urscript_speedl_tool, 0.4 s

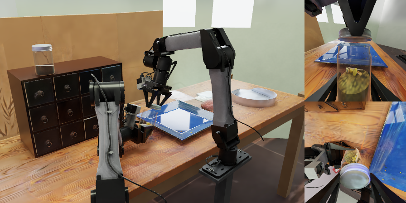R 6 412 1001, -25 93 -26, 63 36 68, 65. L -25 490 968, 71 2 71, 71 -2 -71, 63. Camera 559, 0 37 93, 100 0 0

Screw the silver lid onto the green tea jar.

speedl(in_tool([0.001, 0.000, -0.001, 0.01, -0.01, 0.00]), a=5) # right
rq_move(188) # right
speedl(in_tool([0.000, 0.000, 0.000, 0.00, 0.00, 0.00]), a=5) # left
rq_move(193) # left
